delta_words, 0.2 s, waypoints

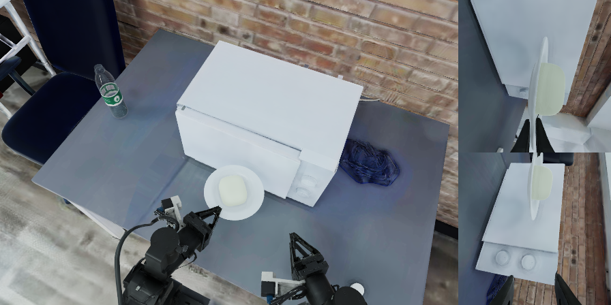R 150 751 185, -33 18 93, -9 -98 15, 40. L -31 778 268, 62 23 75, 15 -97 18, 5. Camera 971, 0 87 49, 100 0 0

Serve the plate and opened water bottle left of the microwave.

R left 5 down 8 near 3 tipnear 2 ccw 2 tipleft 2 open 1 L left 43 up 11 away 17 tipaway 2 ccw 12 tipright 1 close 5
